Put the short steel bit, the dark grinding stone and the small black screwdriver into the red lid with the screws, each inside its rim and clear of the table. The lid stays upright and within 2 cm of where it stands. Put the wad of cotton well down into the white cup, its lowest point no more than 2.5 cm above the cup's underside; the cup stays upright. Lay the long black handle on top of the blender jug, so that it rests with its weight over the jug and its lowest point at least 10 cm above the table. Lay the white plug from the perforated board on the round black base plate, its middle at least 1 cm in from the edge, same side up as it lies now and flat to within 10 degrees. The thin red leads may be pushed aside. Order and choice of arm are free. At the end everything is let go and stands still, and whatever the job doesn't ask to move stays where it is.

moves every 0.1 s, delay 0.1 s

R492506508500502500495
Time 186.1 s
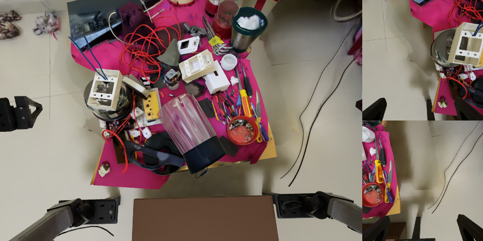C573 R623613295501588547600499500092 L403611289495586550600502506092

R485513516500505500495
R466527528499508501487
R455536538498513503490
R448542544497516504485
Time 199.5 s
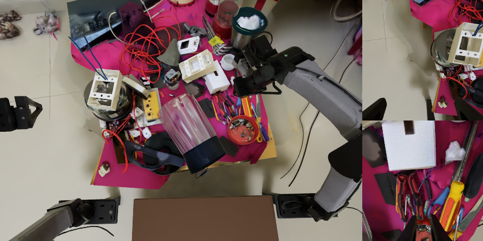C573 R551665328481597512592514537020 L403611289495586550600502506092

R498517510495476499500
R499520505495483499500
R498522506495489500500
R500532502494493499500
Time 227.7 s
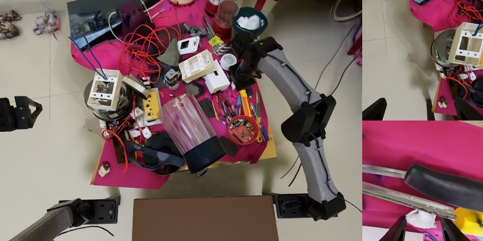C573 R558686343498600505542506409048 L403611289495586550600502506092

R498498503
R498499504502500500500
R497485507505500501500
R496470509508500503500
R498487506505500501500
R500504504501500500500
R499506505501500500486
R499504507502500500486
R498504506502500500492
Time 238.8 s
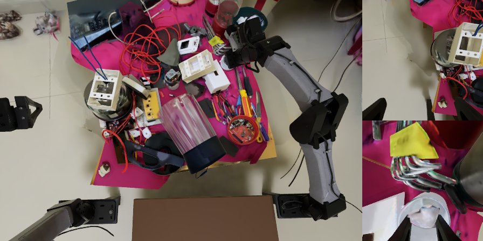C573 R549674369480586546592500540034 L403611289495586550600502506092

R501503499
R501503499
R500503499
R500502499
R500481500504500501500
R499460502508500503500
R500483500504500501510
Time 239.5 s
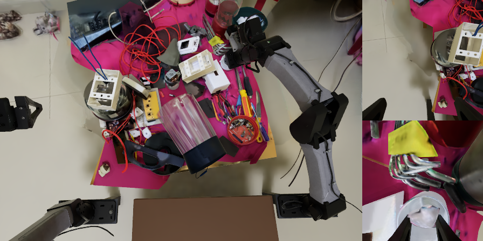C573 R550676368480588544592500540034 L403611289495586550600502506092

R499500502502500500510
R499498503502501501507
R499498502
R500498502
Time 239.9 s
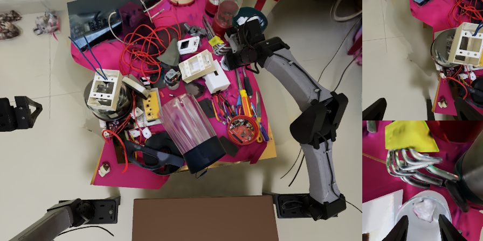C573 R550676369480587545592500540043 L403611289495586550600502506092

R500498501
R499498501
R499498501
R499498501
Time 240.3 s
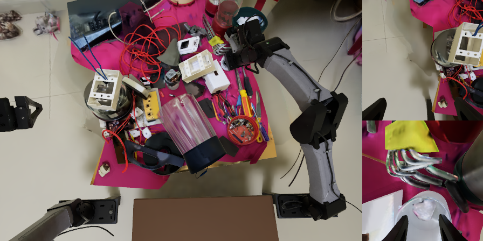C573 R550676369480587545592500540043 L403611289495586550600502506092

R500498501
R500498500
R500498500
R500497499
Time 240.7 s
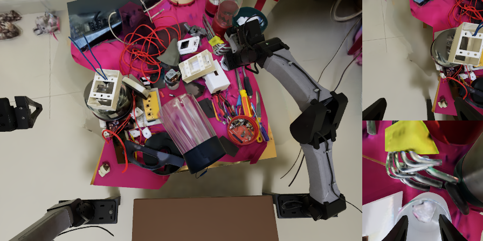C573 R549676369480587546592500540043 L403611289495586550600502506092

R501497498
R501497498
R502463496504500501500 L511498504503505501500
R503428493509500503500 L522497508507509502500
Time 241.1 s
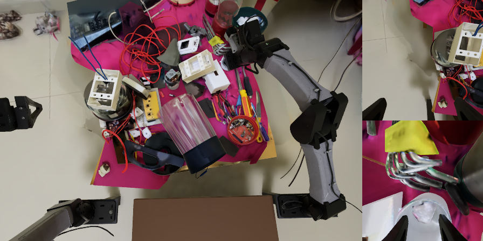C573 R549676369480586546592500540043 L404611289495586550600502505092

R504422491510500504500 L543510522506519502487
R504420494512500505500 L558522534505525503487
R511437485506503502500 L567526540505529503484
R520459475497507498500 L569527543506530503491
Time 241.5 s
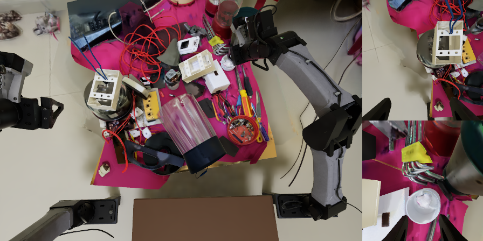C573 R551657366477582552592501539044 L422617295508586551598503480075

R534467462492510497507 L569526543506530503486
R546464452491513496507 L571525542507532502490
R559462445492514496506 L575518543509533501486
R564459447496513497500 L578512543510535500491
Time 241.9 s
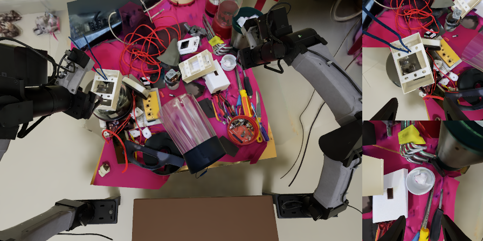C573 R561652351484589543595503531051 L444626306521585548586507449057

R566466446496511497500 L578516543510536500486
R565474446495510497500 L577517544511537499490
R562479446494508496506 L570527543511537499487
R561481445493507496506 L566536542510537499491
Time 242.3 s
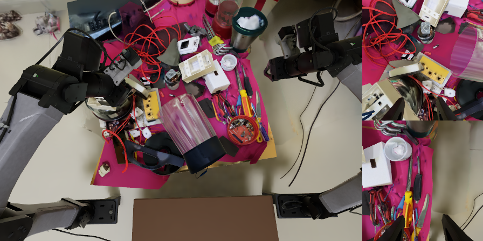C573 R583645334490592538598503518054 L465637317535584540563510423040

R555482449494505497505 L559543541510536500488
R549483453495504497500 L555545541510536500492
R535486465496501497500 L541548528508528500495
R523489475497499498500 L529551515506520499500
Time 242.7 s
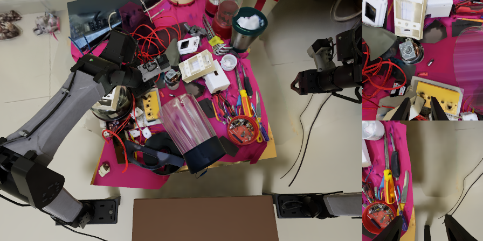C573 R601641320497594533600501508059 L479656329544585530537514408028

R511499489496497498500 L520544503504512498500
R504508496495496499500 L517540499502508498500
R500506499496496499500 L517534498501506498500
R500506500497496499500 L518529498500505498500
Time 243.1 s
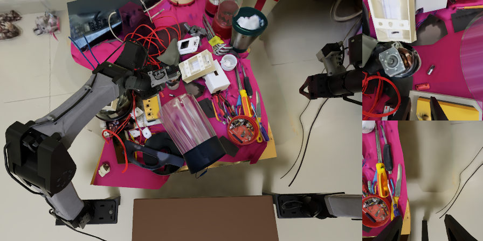C573 R603641318498595532600500508059 L482667330546584529529517406027

R500505499497497499500 L516525497499504498500
R500505499497497500500 L514522496499503498500
R500504500497497500500 L511521495498502499500
R500504500497497500500 L510520494497502499500
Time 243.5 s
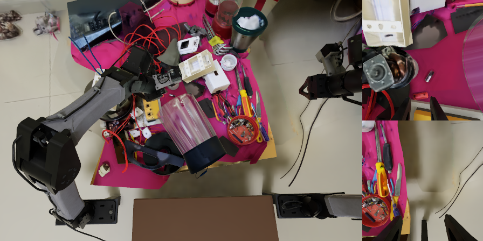C573 R604641318498595531600500508059 L485671330547583529528518406027

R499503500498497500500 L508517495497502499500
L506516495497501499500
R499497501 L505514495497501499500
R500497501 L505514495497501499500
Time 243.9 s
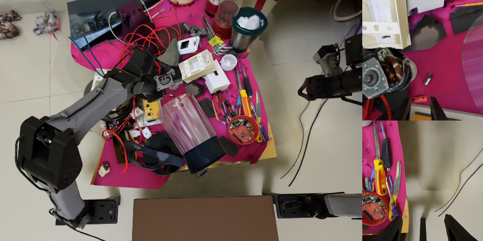C573 R603643317497596529599500511059 L486672330547583529527518405027

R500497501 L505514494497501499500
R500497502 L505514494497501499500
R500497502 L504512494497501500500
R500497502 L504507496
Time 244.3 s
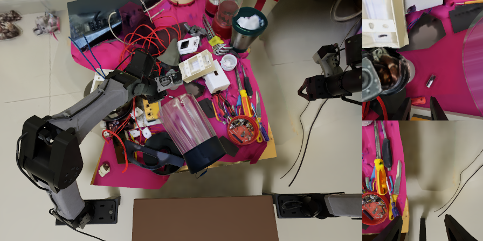C573 R603643317497596529599500511059 L486675329547584528527517405027

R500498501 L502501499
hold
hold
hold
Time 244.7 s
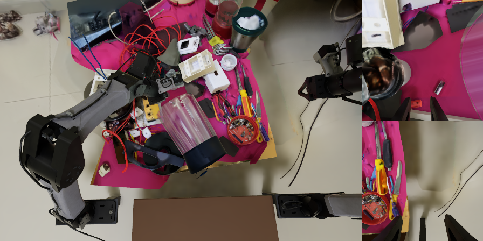C573 R603642318497596529599500511059 L487675329548584527526516405027

hold
L502498497495503499500
L504496493490506499500
L504498490485510499500
L503499485482513500500
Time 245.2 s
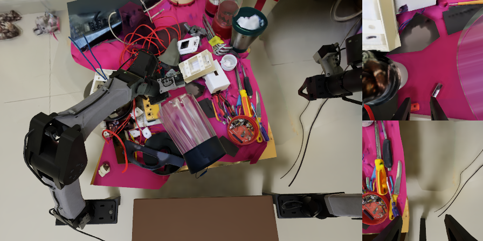C573 R603642318497596529599500511059 L490676328550584520523509403027

L501502484483514501500
L497504486485513501500
L494505487488510502500
L494504488491507502500
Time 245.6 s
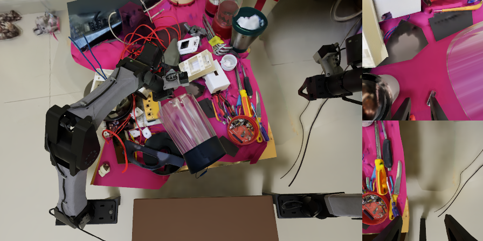C573 R603642318497596529599500511059 L493677327552585504512498401027

L495495488496505500500
L497487489501503498500
L497503489499503500500
L497519488496502502500
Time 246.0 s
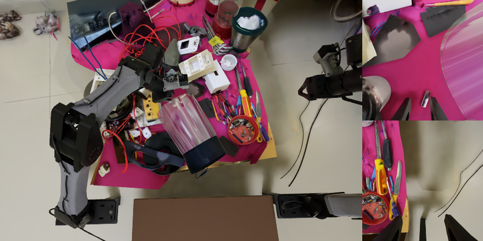C573 R603642318497596529599500511059 L492681323551586498509492401027

L498511495
L498512497
L498511495
L498508496
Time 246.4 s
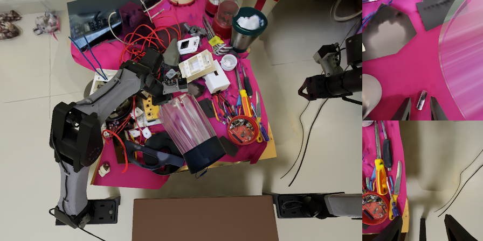C573 R603642318497596529599500511059 L492683323551586498509492401027

L498505496
L498504496
L498504495498502501500
L497504495497502501500
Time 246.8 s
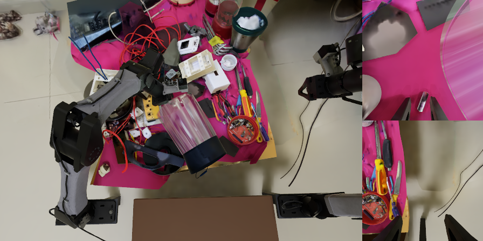C573 R603642318497596529599500511059 L492684323551586498509492401027

L497504495497501501500
L498502496
L498498497
L499498498
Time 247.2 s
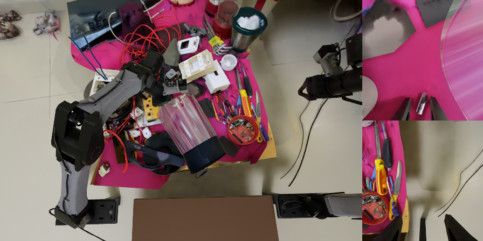C573 R603642318497596529599500511059 L492685323551586497509491401027

L499498499
L499497500
L500497501
L501497502
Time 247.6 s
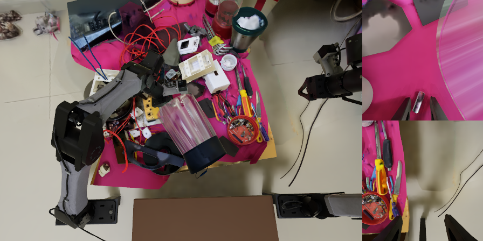C573 R603642318497596529599500511059 L491685322550586495508489401027

L501497503
L501497503
L501498503
L501499501
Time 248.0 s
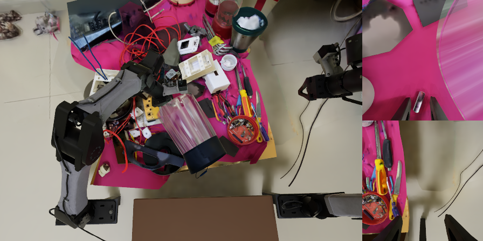C573 R603642318497596529599500511059 L491685322551586495508490401027

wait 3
L500502501
L500503501501500500500
L500504501501500500494
L500505500501500500494
L500505500501500500492
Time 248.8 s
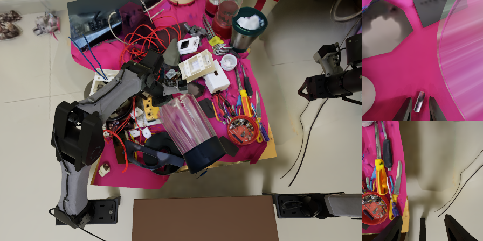C573 R603642318497596529599500511059 L491685322551586496508490401023

L499506499500500500494
L499506500500500500487
L499505500500500500489
L500505499
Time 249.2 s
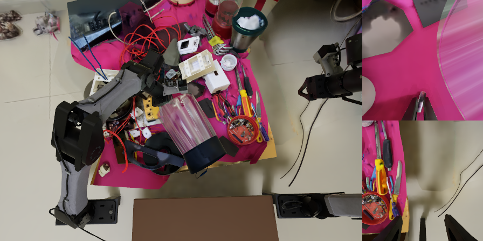C573 R603642318497596529599500511059 L492684322552585495508490401003

L498507499
L497507499
L497507499
L497507498
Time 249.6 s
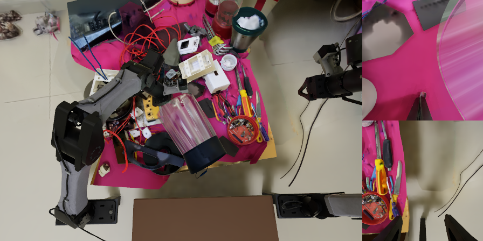C573 R603642318497596529599500511059 L492684322552585496508490401002

L497507498
L497507498
L496506498
L496506498500500503500
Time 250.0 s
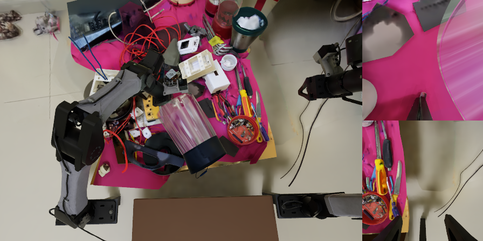C573 R603642318497596529599500511059 L492684323553585496508491401002

L495507498500500503500
L495506498500500503500
L496506498500500503500
L495506498499500503500
L495506498499500503500
L495506498499500503500
L496506498500500503500
L496506498500500503500
L496506499500499503500
L497490501501499502500
L500474504503499501500
L499480503502504500512
L498486501500508499512
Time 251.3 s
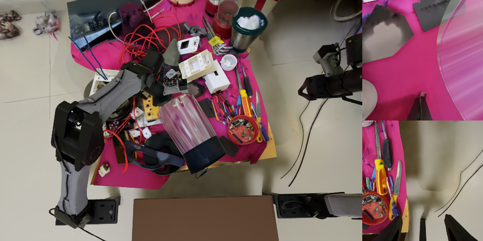C573 R603642318497596529599500511059 L492684323552585496507491401007

L500487502501512496517
L501490502501513495511
L500493499500510495506
L500492497499506495500
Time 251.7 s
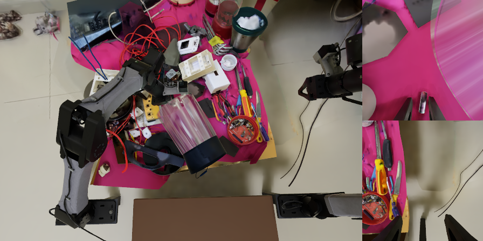C573 R603642318497596529599500511059 L491686323550586491496492400023

L502489498498503495500
L503489497498502495500
L503489498497501495500
L503489498497500495500
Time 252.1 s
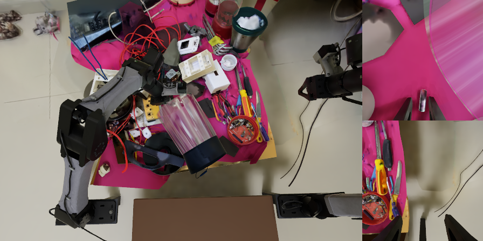C573 R603642318497596529599500511059 L491686322550586491493493400024

L504489498497500495500
L503489498497500495500
L503490499498500496500
L503491501499500497500
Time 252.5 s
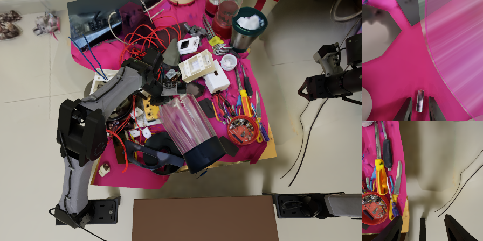C573 R603642318497596529599500511059 L491685321552584488493490401024

L503492503
L503494503
L501498501
hold
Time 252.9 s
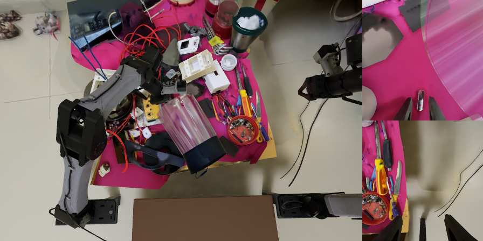C573 R603642318497596529599500511059 L492683322554583488492491401024

hold
L501504501
L502507501501500500500
L503509500
L503510500501499501500
L503509500
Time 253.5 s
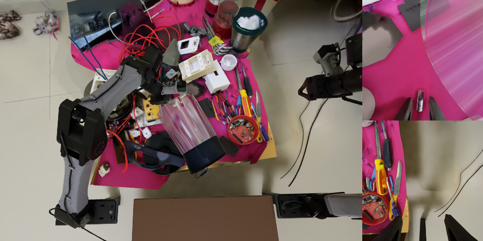C573 R603642318497596529599500511059 L492684322554583488493490401024

L502509499
L501509499
L501509499
L501509499
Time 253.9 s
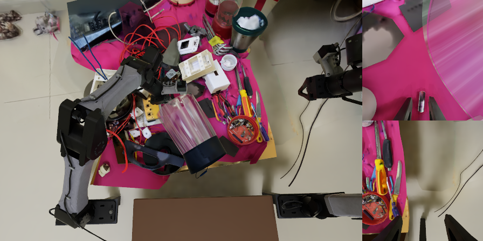C573 R603642318497596529599500511059 L492684322554583488492491401024

L501508499
L500507500
L500504501
L500503501
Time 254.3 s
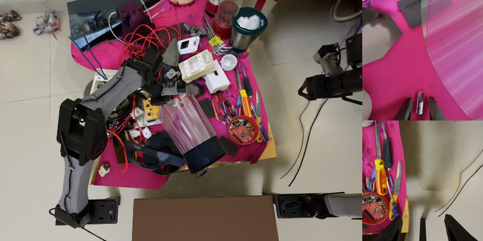C573 R603642318497596529599500511059 L492686322554583488493490401024

hold
hold
hold
L500501500501501501482
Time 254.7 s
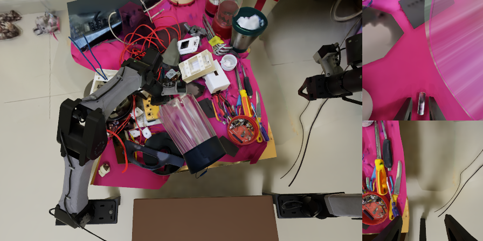C573 R603642318497596529599500511059 L492686322554583489494490401024

L500501500501501501482
L500500499500501500493
hold
hold
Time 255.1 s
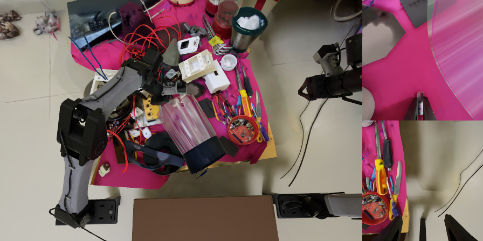C573 R603642318497596529599500511059 L492686323554584490494492401008

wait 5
L499484502501500499500
L497468506502500499500
L496469509
L495471513
L494456513506497498500
L494438513508493497500
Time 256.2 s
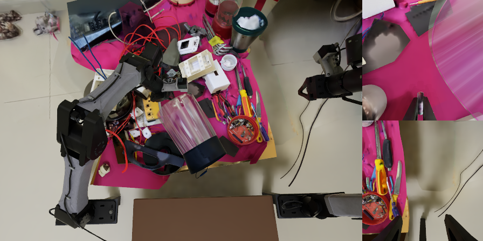C573 R603642318497596529599500511059 L492679324554584491493494400008

L494429510509486499500
L496417509510479500500
L511398508511473498500
L524392506509469497500
